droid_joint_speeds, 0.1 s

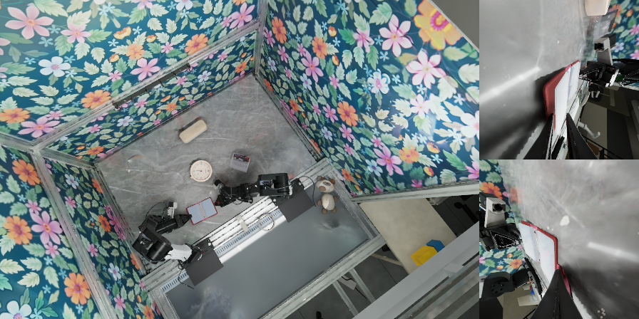R joints 61 105 34 32 -17 75, 160 71 13, 11 79 -61, -8 -60 -79, 0. L joints 21 110 44 -63 49 47, 181 237 28, -13 -85 -50, -7 -50 86, 20. Camera 51 -19 1388, 18 -12 -98, -54 -84 0

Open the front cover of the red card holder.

[0.00, 0.00, 0.00, 0.00, 0.00, 0.00, 0.99, -0.19, -0.21, -0.15, 0.18, 0.13, -0.31, 0.73]
